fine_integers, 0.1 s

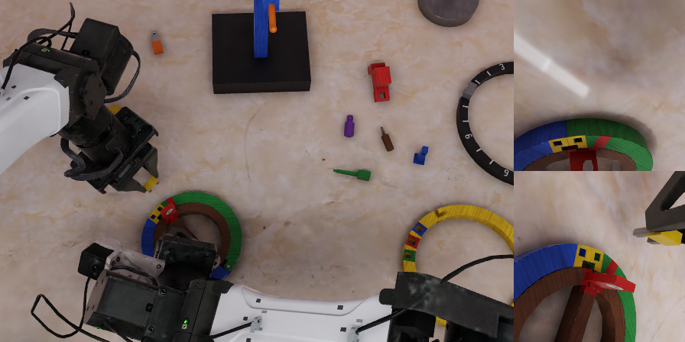R 214 101 69, 72 16 -67, 69 -29 67, 24. L 306 150 73, -9 -30 -95, 75 -65 14, 19. Camera -6 -1 845, 39 0 -92, 0 -100 0
21427,10104,6925,20247,16139,10238,2397,30576,15015,7292,26316,11783,-2988,1858

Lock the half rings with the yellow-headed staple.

21430,10101,6929,20249,16109,10253,2287,28248,14733,6923,26365,13289,-4676,528
